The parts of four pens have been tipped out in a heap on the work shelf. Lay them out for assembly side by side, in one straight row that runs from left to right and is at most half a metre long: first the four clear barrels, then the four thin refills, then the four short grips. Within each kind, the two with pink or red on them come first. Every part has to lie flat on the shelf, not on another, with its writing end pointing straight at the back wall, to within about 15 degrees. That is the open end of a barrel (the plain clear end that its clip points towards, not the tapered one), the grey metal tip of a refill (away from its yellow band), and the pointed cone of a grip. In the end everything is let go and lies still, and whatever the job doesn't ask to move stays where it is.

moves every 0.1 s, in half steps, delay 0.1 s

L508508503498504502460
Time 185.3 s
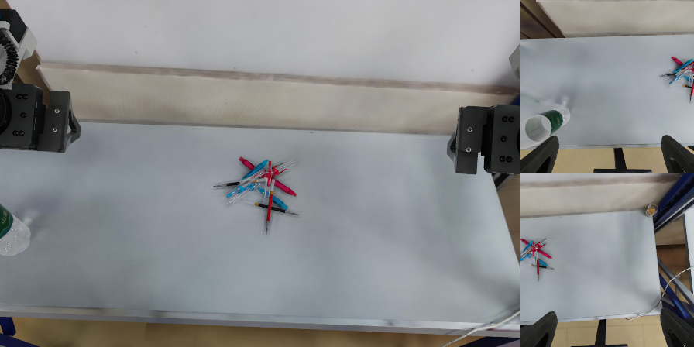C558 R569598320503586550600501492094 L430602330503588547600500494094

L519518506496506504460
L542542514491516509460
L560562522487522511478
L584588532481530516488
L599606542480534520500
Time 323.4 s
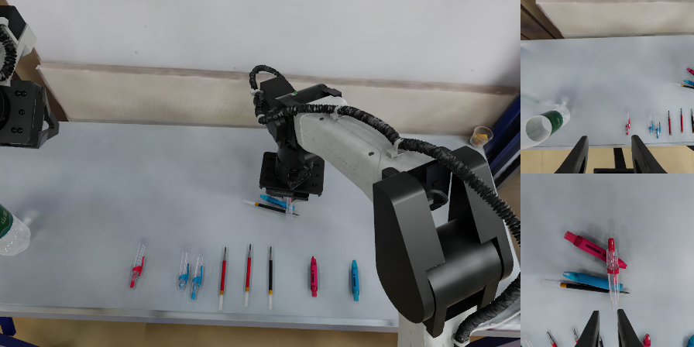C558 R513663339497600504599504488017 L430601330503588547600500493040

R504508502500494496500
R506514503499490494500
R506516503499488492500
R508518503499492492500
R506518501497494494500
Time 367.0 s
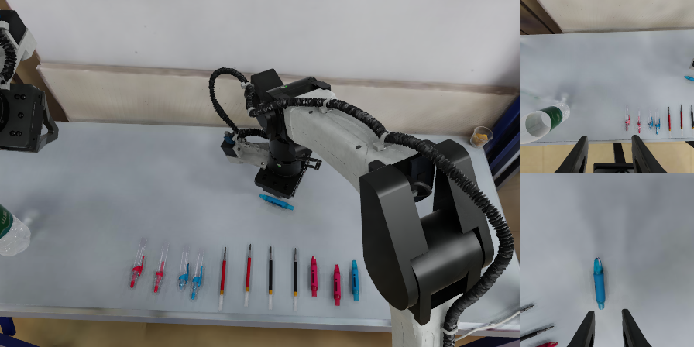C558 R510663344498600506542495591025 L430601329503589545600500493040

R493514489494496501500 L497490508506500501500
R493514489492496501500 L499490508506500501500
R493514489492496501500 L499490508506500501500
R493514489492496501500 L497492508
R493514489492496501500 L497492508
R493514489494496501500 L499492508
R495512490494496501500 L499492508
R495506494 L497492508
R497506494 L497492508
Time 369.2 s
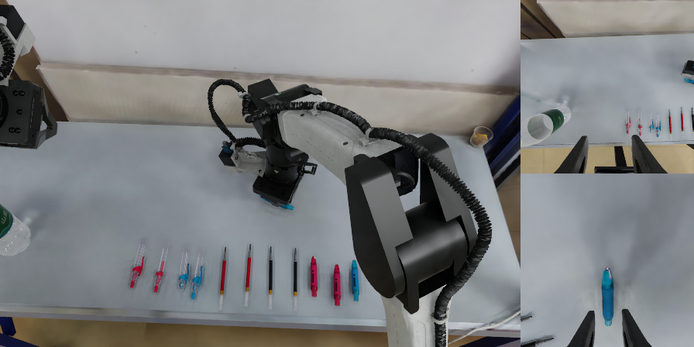C558 R509669342498600500539501592025 L430600330503588547600500493040

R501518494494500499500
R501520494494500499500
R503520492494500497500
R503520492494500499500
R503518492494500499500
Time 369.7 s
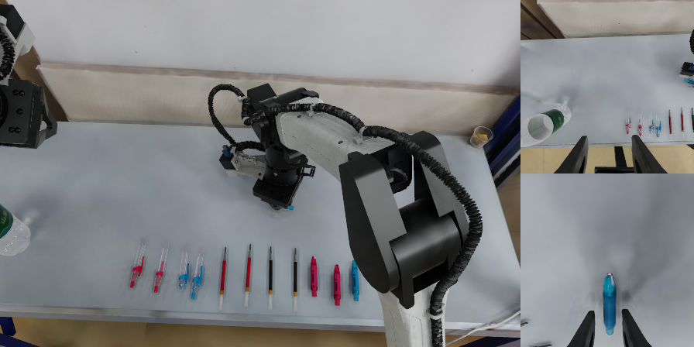C558 R509672342499600498539502592025 L430600330503588547600501493040

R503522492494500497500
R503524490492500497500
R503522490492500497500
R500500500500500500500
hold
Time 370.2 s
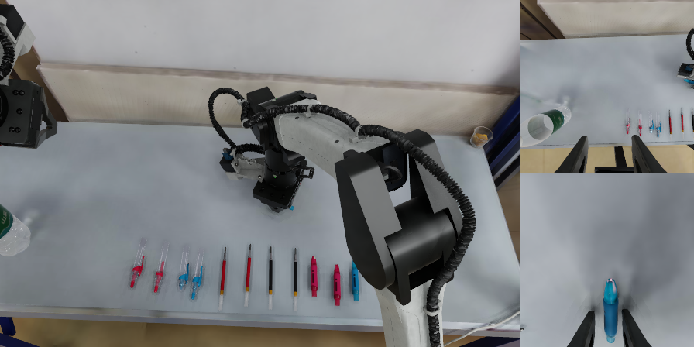C558 R509674341500600496539503592025 L430600330503588547600501493040

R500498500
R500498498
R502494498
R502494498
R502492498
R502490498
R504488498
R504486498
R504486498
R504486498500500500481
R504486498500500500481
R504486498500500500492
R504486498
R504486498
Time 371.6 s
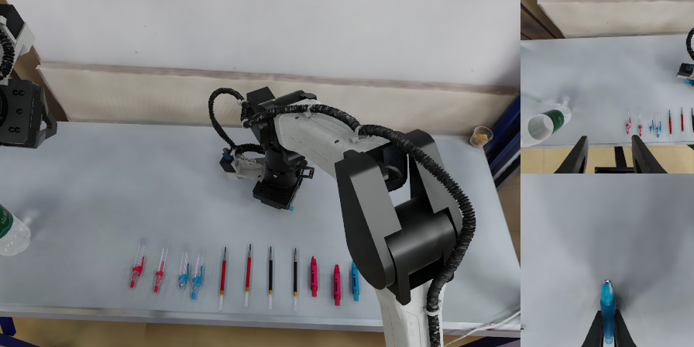C558 R509674341500600496539503592009 L430600330503588547600501493040

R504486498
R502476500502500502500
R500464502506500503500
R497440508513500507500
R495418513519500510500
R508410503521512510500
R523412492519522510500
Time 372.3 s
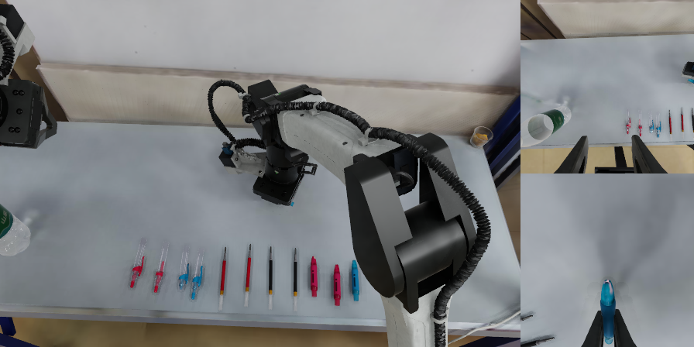C558 R508665342497600503539499592009 L430600330503588547600501493040

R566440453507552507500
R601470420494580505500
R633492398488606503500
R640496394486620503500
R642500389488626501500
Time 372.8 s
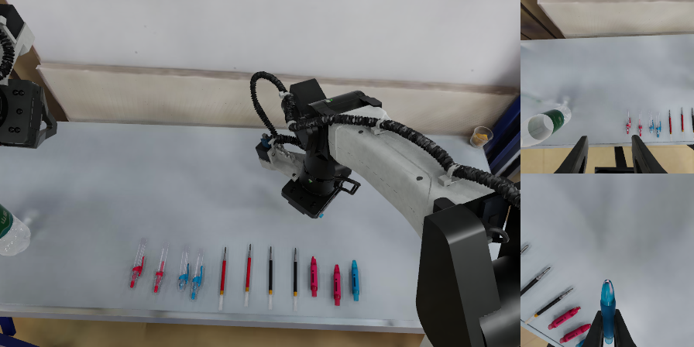C558 R527657327497600504573500568009 L430600330503588547600501493040

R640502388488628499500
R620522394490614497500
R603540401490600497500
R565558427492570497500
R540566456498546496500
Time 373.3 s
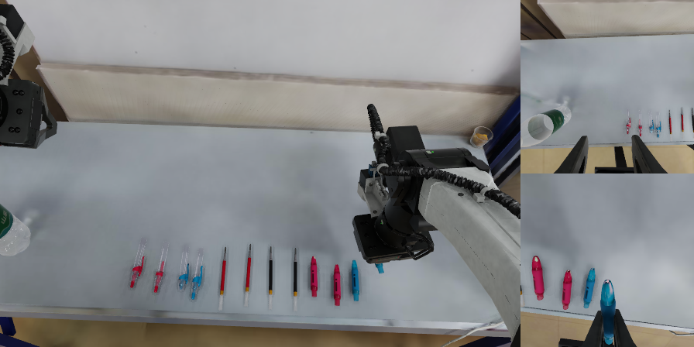C558 R551661306498600496600502508009 L430600330503588547600501493040

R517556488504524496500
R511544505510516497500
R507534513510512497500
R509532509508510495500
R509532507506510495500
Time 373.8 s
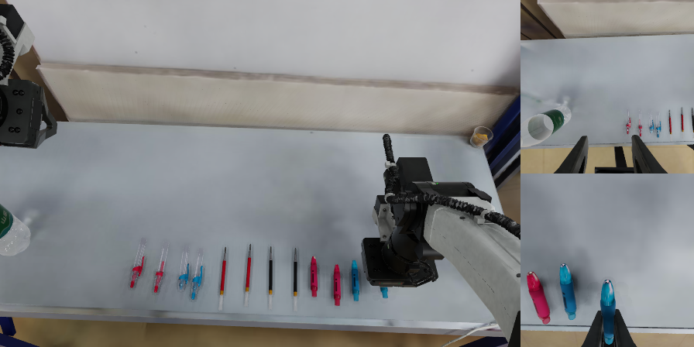C558 R552669303498600497600502501009 L430600330503588547600501493040

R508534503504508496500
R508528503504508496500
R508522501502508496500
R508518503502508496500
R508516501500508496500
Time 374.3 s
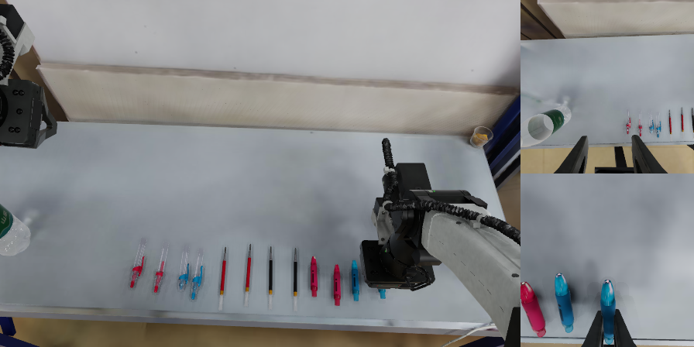C558 R552671304498600499600502501009 L430600330503588547600501493040

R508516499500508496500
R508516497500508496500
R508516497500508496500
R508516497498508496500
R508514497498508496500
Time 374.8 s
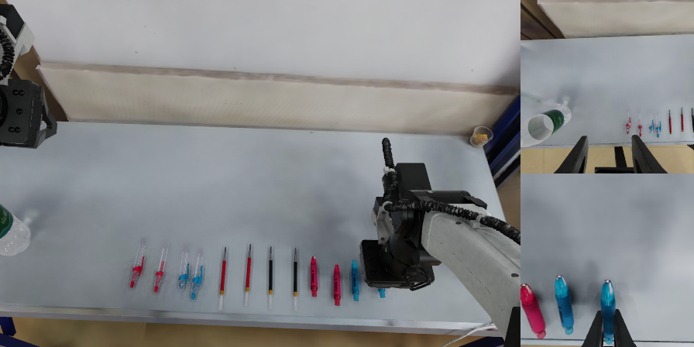C558 R552671304498600499600502500009 L430600330503588547600501493040

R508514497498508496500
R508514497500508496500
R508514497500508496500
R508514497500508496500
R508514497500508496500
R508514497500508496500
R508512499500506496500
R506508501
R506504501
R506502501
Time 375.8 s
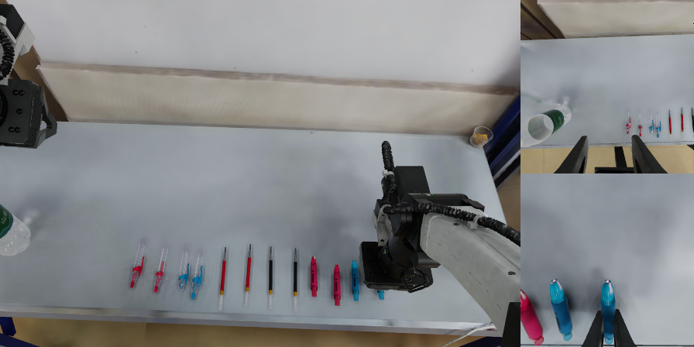C558 R552673304498600499600502498009 L430600330503588547600501493040

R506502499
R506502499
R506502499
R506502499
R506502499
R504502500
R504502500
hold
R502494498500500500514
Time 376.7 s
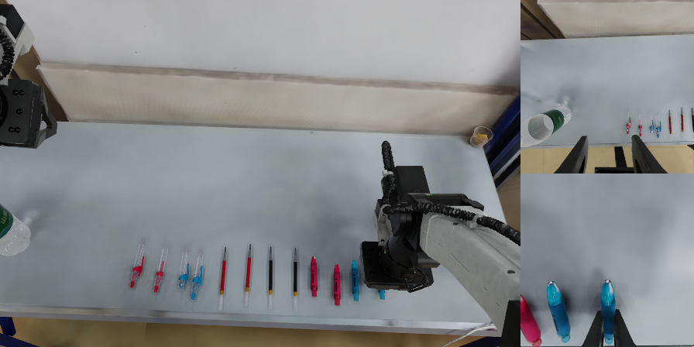C558 R552673304499600499600501498009 L430600330503588547600501493040

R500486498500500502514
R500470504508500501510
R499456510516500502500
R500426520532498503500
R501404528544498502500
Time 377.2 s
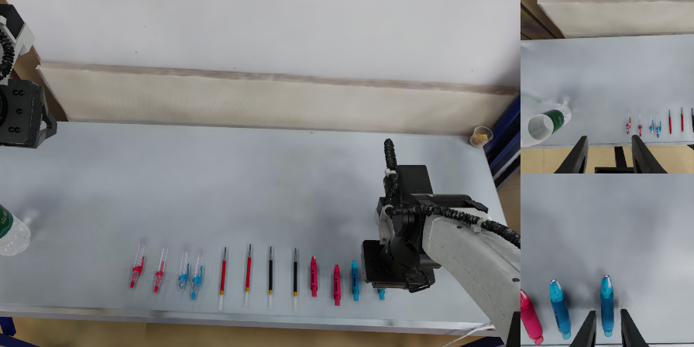C558 R552671305499600504600501497023 L430600330503588547600501493040

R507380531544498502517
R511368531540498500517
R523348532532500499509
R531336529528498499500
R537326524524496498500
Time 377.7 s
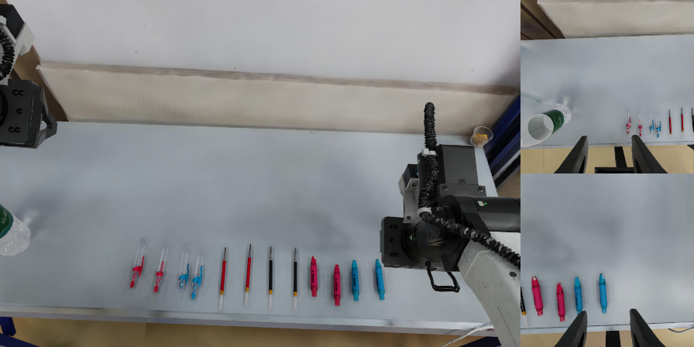C558 R557645313501595531600501492039 L430600330503588547600501493040

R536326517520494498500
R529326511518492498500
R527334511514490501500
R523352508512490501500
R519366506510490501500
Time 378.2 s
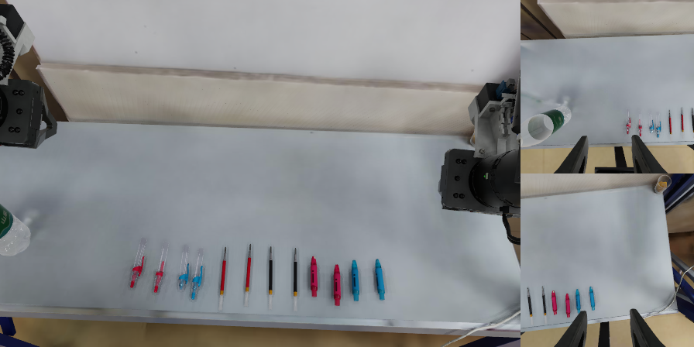C558 R568610320507588546599499487039 L430600330503588547600501493040

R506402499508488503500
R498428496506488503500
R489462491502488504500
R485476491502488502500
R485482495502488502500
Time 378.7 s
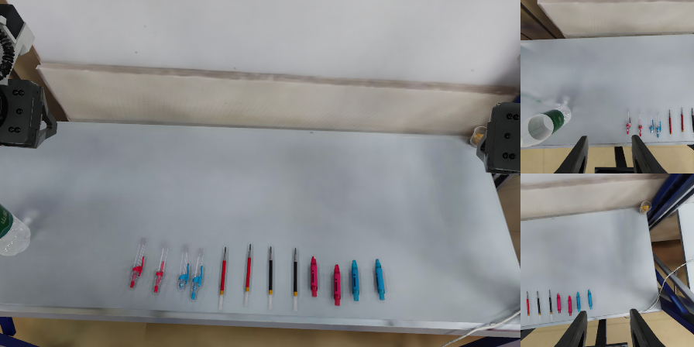C558 R571599320506587548599500487039 L430600330503588547600501493040

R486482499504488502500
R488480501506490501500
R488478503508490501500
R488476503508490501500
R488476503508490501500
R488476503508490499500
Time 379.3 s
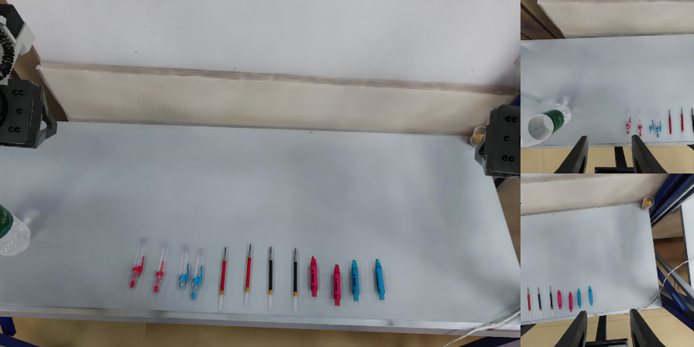C558 R570599320505588546599500488039 L430600330503588547600501493040

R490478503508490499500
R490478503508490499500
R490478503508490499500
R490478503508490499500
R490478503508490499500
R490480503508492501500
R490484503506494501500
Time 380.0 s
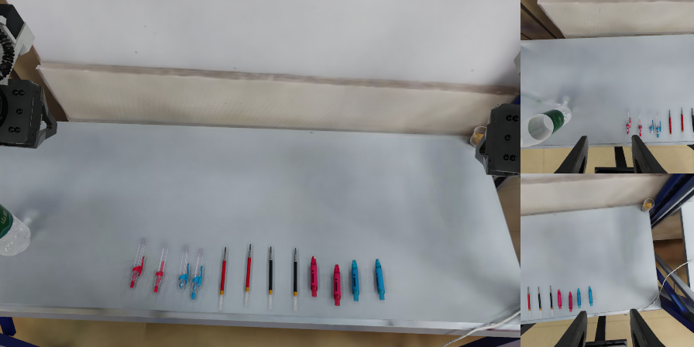C558 R570599320505588547599500490039 L430600330503588547600501493040

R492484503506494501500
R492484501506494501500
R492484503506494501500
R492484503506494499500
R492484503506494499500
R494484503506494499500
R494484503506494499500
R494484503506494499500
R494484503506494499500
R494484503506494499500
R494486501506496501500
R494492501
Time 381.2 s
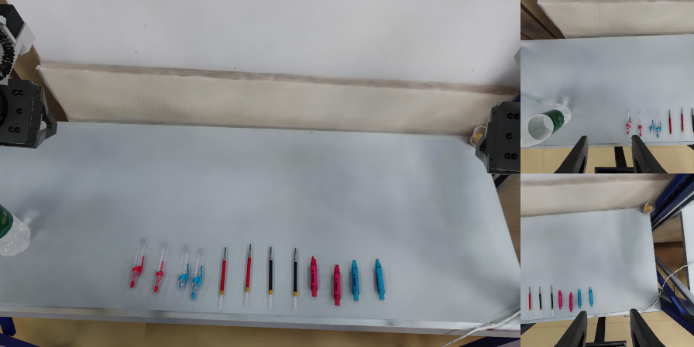C558 R570597320504587549600500491039 L430600330503588547600501493040

R496496498
R498496498
R498496498
R498496498
R500496498
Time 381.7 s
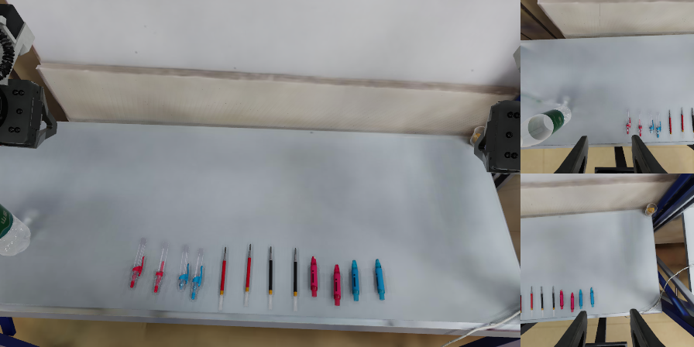C558 R569597320503587549600501492039 L430600330503588547600501493040

R500496498
R500496498
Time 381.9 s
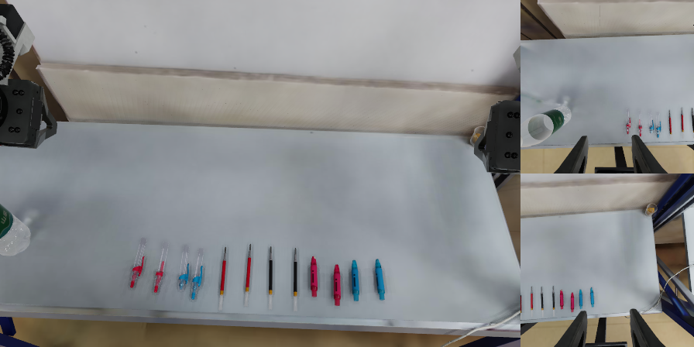C558 R569597320503587549600501492039 L430600330503588547600501493040

done
